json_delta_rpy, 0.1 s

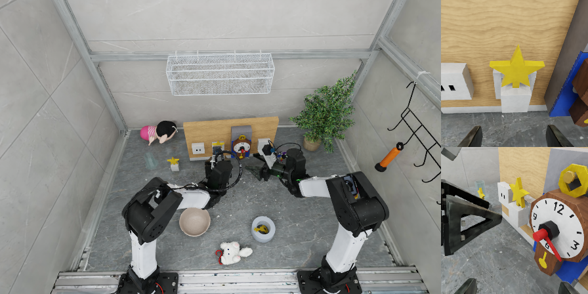R 413 -75 138, 51 84 -21, 85 -52 0, 66. L 438 63 128, 96 1 -28, 2 -100 3, 57. Camera -132 49 879, 65 0 -76, -1 -100 -1

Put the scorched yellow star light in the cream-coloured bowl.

{"right": {"grip": 0.69}, "left": {"position": {"x": -0.2, "y": 1.6, "z": -0.9}}}
